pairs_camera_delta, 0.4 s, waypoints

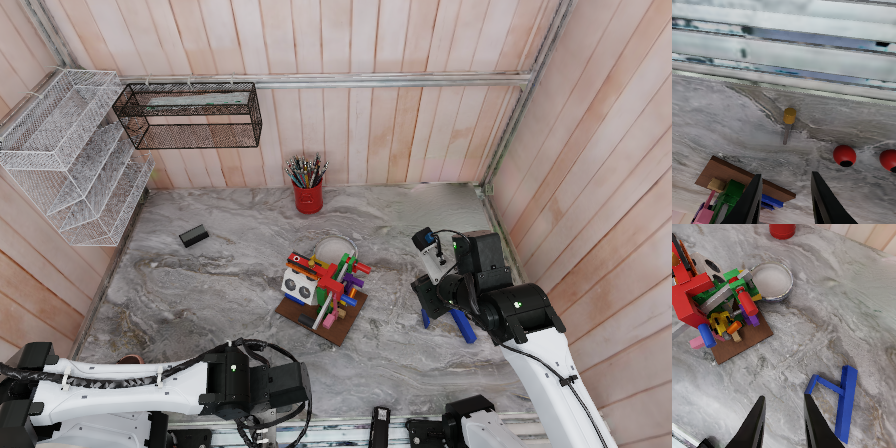R 168 116 700, -33 2 94, 86 -40 31, 26. L -122 343 718, 12 44 89, -98 18 4, 35. Camera 858, -1 -63 -77

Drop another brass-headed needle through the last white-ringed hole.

R: rotation rx=-0.1 ry=+0.0 rz=+0.0 grip=+1 | L: position x=+1 y=+26 z=+14 rotation rx=-2.6 ry=+0.7 rz=+7.3 grip=+1
